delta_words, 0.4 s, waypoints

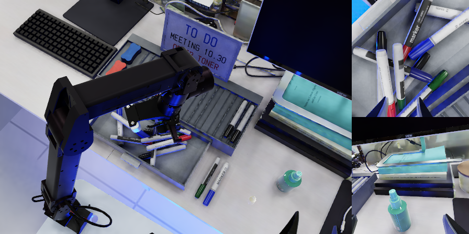R 305 702 79, 30 8 95, 94 17 -31, 88. L -44 751 339, -27 96 -7, -31 -2 95, 29. Camera 867, 0 90 43, 100 0 0

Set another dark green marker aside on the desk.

R right 0 tipaway 0 L left 32 down 50 near 16 tipnear 4 ccw 1 tipleft 6 open 1
